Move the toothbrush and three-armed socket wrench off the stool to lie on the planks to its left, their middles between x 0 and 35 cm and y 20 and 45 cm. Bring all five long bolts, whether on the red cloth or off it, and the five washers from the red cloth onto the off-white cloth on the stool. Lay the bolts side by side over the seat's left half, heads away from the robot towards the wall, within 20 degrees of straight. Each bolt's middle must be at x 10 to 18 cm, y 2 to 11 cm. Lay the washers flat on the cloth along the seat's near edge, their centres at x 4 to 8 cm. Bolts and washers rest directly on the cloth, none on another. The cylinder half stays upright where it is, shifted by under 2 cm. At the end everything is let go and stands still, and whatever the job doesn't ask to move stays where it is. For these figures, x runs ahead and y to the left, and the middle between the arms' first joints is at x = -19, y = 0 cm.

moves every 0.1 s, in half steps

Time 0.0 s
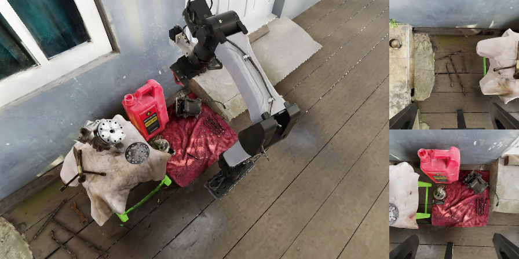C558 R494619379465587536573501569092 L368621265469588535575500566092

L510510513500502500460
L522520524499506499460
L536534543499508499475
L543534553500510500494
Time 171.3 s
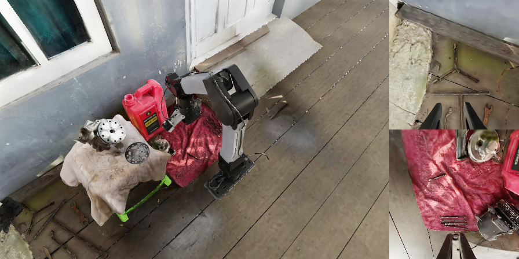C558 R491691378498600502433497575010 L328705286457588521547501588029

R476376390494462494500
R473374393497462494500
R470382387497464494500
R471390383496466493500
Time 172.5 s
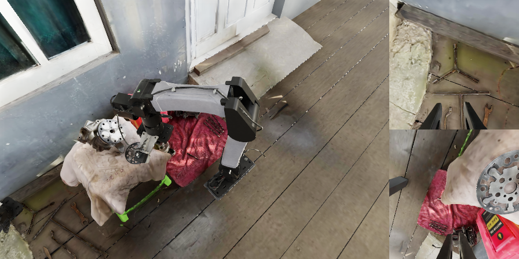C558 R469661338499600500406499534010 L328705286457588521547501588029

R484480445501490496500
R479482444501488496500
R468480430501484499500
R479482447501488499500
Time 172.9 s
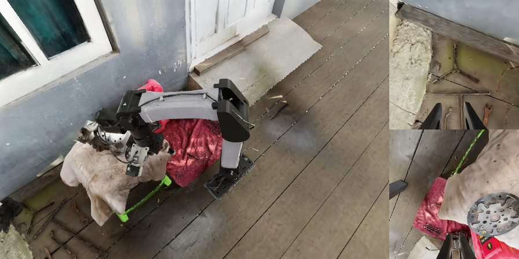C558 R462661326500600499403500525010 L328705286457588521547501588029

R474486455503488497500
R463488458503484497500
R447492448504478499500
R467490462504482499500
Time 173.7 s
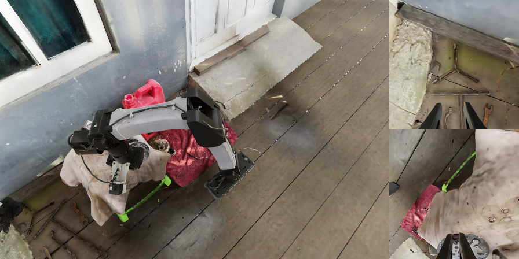C558 R449666317504600500401504512010 L328705286457588521547501588029

R461504509500486506500
R468492508500488508500
R473492507500490508500
R476494507500492508500
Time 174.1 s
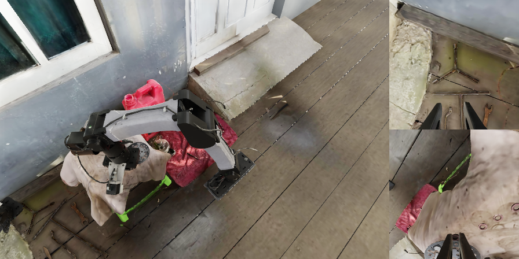C558 R445669317504600500400504508010 L328705286457588521547501588029

R477496509502492507500
R476498510502494507500
R476496510502494507500
R476496510502494507500
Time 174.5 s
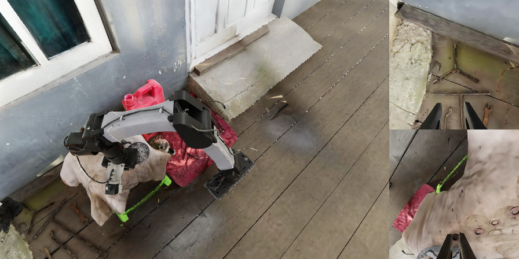C558 R443671318504600500400504508010 L328705286457588521547501588029

R479494510502494507500
R483494509502494507500
R486494509502494507500
R487494507502496507500
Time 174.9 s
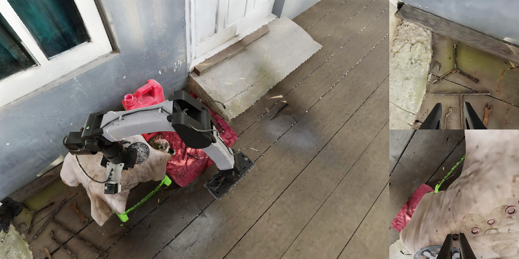C558 R442671318504600499400504507010 L328705286457588521547501588029

R487494507502496507500
R487494507500496506500
R487494507501496504500
R487494507501496504500
R487494507501496504500
R490494507501496504500
R490494507501496504500
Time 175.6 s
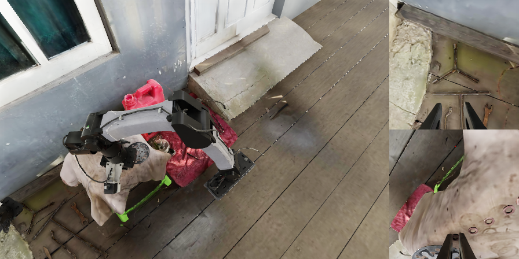C558 R441671318503600499400503507010 L328705286457588521547501588029

R490494507501496504506
R490494507501496504506
R490494507501496504505
R490494507501496504500
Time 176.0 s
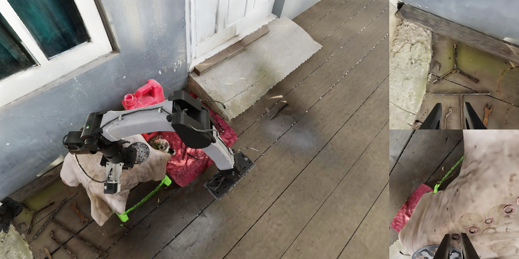C558 R441671318503600499400503507015 L328705286457588521547501588029

R492494506501496504500
R493494504501496504500
R496478501502496510500
R496460501502498513500
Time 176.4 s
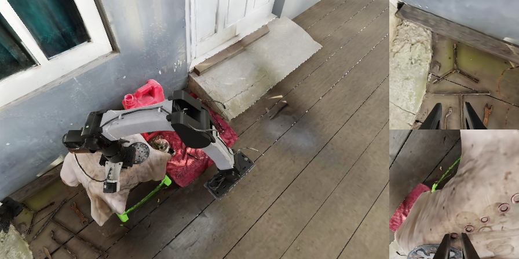C558 R440671319501600499400502506015 L328705286457588521547501588029

R499440501502498518500
R504422501502500524500
R516420498502506521500
R530428495502512516500
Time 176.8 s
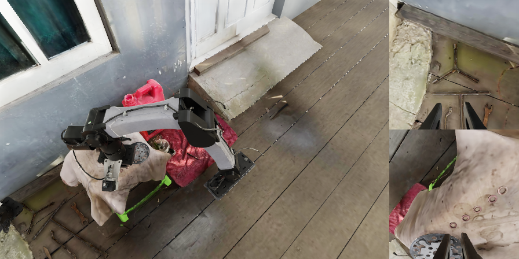C558 R440665319495600499400495506015 L328705286457588521547501588029

R552448492503524503500
R575464489501534493500
R596472499497544486500
R610470507494550486500
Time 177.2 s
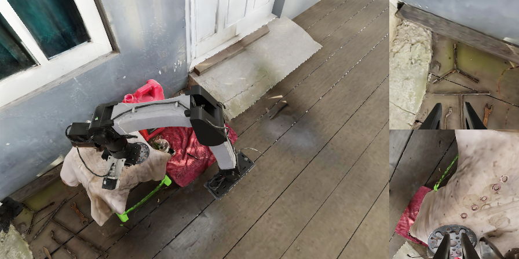C558 R446663319496600499402496520015 L328705286457588521547501588029

R609470525489554492500
R607472539483556495500
R598478554480554500500
R590484554477550503500
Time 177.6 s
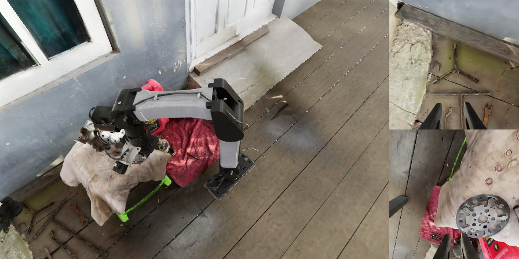C558 R459661328496600494411499546015 L328705286457588521547501588029

R565486530482534505500
R554486528482534510500
R553490532482536513500
R547490523485530513500
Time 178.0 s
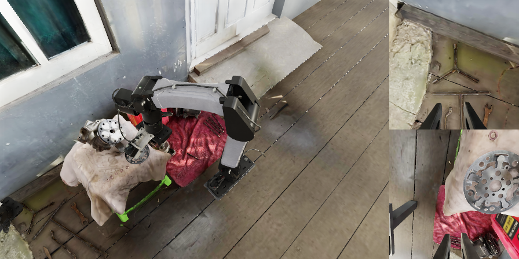C558 R468661337493599487422503562015 L328705286457588521547501588029

R546492530486532517500
R543496531486532520500
R537498522487526516500
R536502526490528519500
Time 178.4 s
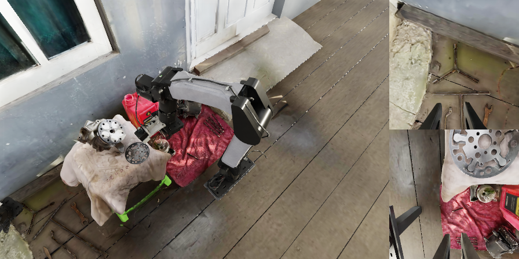C558 R475662344486598484435503576015 L328705286457588521547501588029

R537508528489528523500
R550520537488536524500
R549522545490538527500
R524512521495522523500
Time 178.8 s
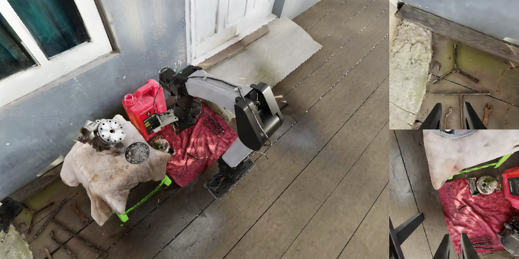C558 R484667353475595482454505589015 L328705286457588521547501588029

R519518521499522524500
R520524525500526525500
R523520519499522521500
R522524524502524521500
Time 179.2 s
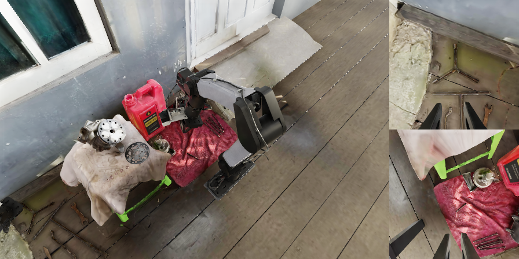C558 R489673358467593484468505595015 L328705286457588521547501588029

R517530528503526525500
R517528520502522521500
R519530527505526521500
R516534532507528524500
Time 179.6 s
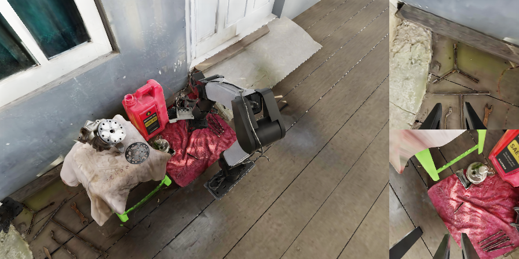C558 R494680363459590489484504599015 L328705286457588521547501588029

R516532524505524521500
R517538528507526521500
R516542535507528521500
R515540528505526518500
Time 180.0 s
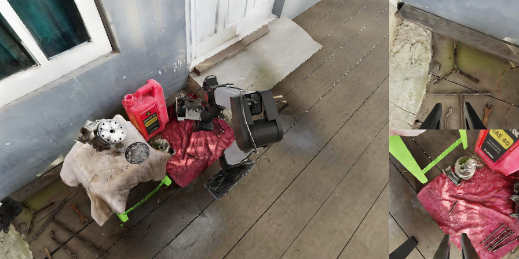C558 R500688368452588498500503600015 L328705286457588521547501588029

R516544532506528520500
R518544539509532523500
R516538532506530520500
R516540535506532520500
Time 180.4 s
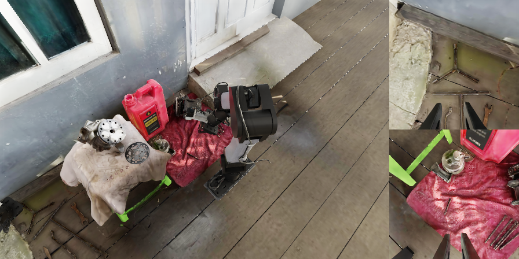C558 R505696372447585506516503599015 L328705286457588521547501588029

R516542544510534521500
R516536535509532520500
R519538538510534518500
R520536548514536520500
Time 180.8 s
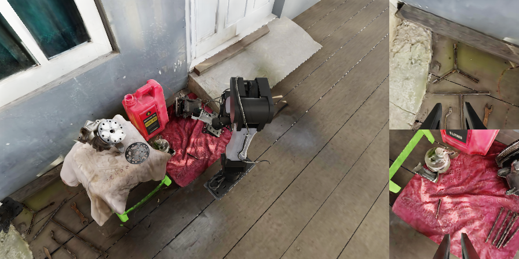C558 R510705377445582517532502595015 L328705286457588521547501588029

R516532541513530518500
R519536544513532518500
R519534552517534520500
R519528546516532518500
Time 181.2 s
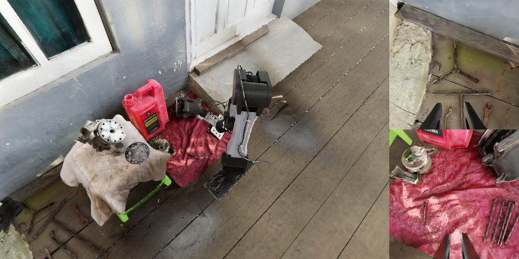C558 R515715382444578527548503588015 L328705286457588521547501588029

R520530548517532517500
R523530556521534515500
R523530551519532515500
R525532549519532515500
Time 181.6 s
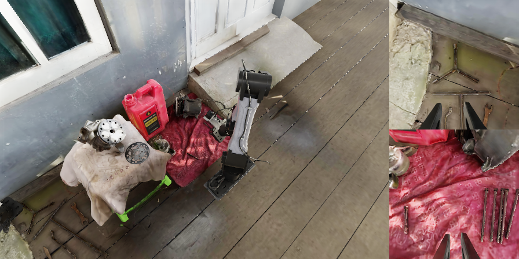C558 R520724387446575539562504578015 L328705286457588521547501588029

R526530559523532514500
R528534560523530514500
R521512559523522511500
R516502558526514508500
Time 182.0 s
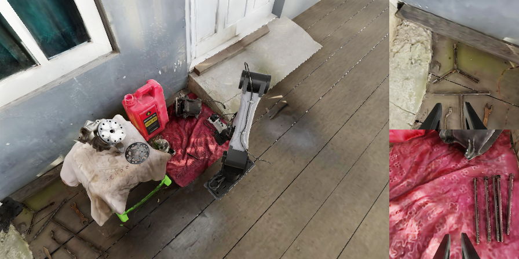C558 R524734389450573547572505570015 L328705286457588521547501588029

R511498549521508507500
R506510537514504508500
R505508527511504508500
R502504521510502507500
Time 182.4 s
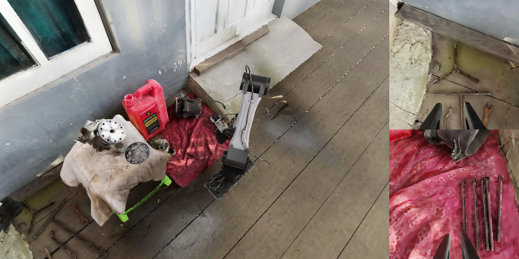C558 R527738395451569553574501567015 L328705286457588521547501588029

R499500516509502508500
R496498516507500507500
R497496517507500507500
R499496516507500507500
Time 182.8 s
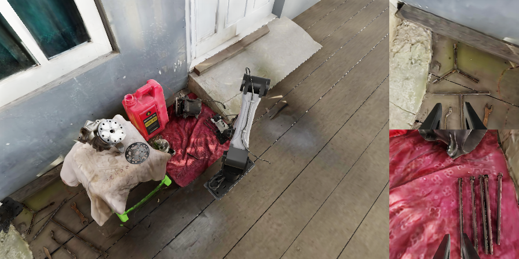C558 R527741396451568554574501567015 L328705286457588521547501588029

R499498513507500507500
R496496507507500507500
R493490507506500506500
R492484509506500506500
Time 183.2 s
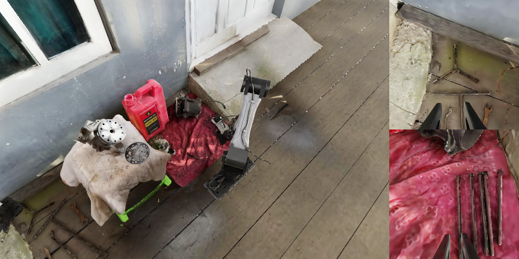C558 R528743396451568554575501566015 L328705286457588521547501588029

R493482510506500506500
R493482510506500506500
R492482509506500506500
R493482510506500506500
R492482509506500506500
R492482509506500506500
R492482509506500506500
R493482507506500506500
R492484506504500507500
R492484506504500507500
R492484506504500507500
R492484506504500507500
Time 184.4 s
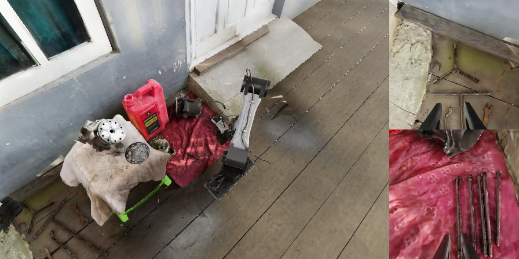C558 R528743397451568555575501566015 L328705286457588521547501588029

R492484506504500507500
R493486504504500504500
R494488506
R497490506
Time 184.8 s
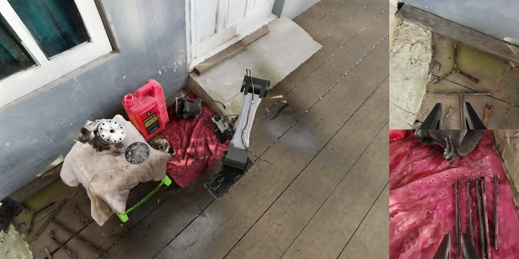C558 R528742398450566556575501566015 L328705286457588521547501588029

R499492504
R499494504
R497494503
R497494503
R497494503
R499494501
R499504501500498500507
R497514500500498500507
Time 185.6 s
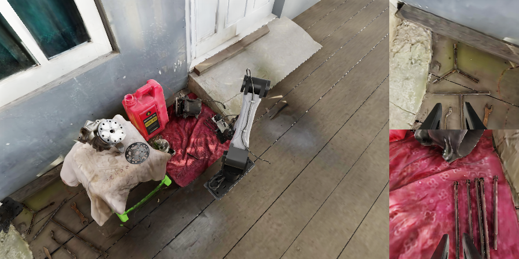C558 R528742398450565557575501566020 L328705286457588521547501588029

R494520497
R494522494
R496518499
R499514504
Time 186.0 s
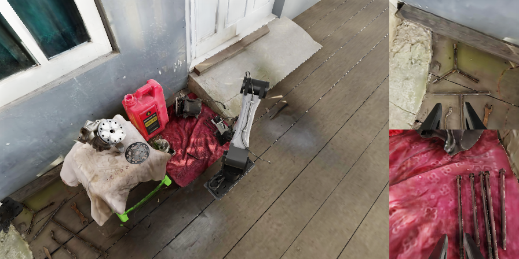C558 R527745397449566555575502566022 L328705286457588521547501588029

R499512504
R497510503
R499510501
R499508501
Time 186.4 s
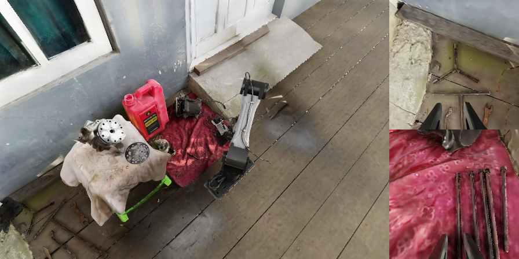C558 R527747397449566556575502566022 L328705286457588521547501588029

R497504500
hold
hold
hold
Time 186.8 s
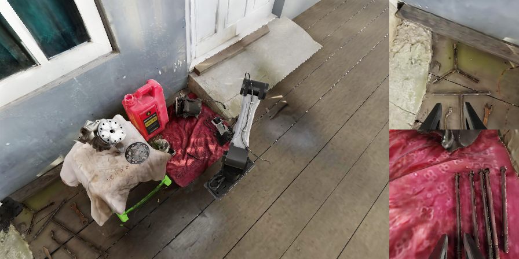C558 R528747398449566556575501566022 L328705286457588521547501588029

hold
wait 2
R497502500500500500479
R497500500500500500479
R497500500500500500493
